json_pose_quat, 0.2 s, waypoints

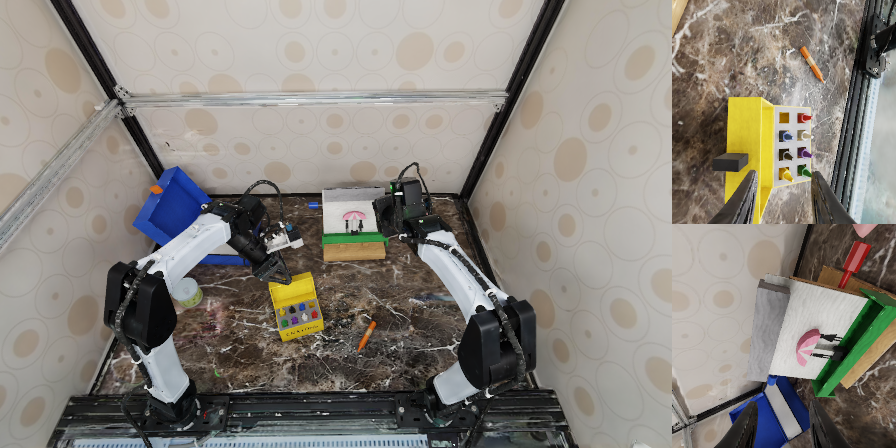R 443 -180 265, 77 25 -59, -54 -24 -81, 38. L 288 72 183, -21 -61 -76, -87 -24 43, 39. Camera -127 -55 897, 64 -1 -77, -1 -100 0
{"right": {"position": [0.443, -0.180, 0.265], "rotation": [0.358, -0.736, 0.503, -0.278], "gripper": 0.038}, "left": {"position": [0.288, 0.072, 0.183], "rotation": [0.334, 0.783, -0.518, 0.086], "gripper": 0.039}}

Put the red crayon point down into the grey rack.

{"left": {"position": [0.269, 0.055, 0.185], "rotation": [0.253, 0.792, -0.548, 0.089], "gripper": 0.035}}
